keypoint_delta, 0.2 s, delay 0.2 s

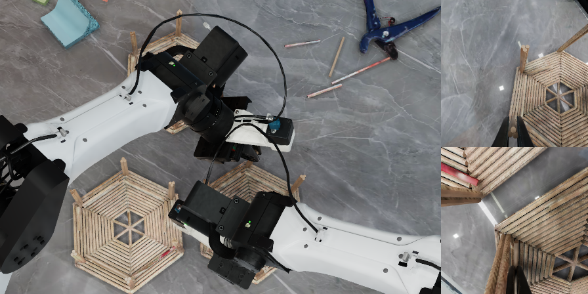R 68 851 140, -7 100 4, 48 0 88, 4. L 95 797 289, 62 76 -20, -33 2 -94, 10. Camera 875, 5 94 35, 100 -5 0

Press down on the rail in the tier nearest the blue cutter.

R500500501495500486509500512 L500500500502500504499500495
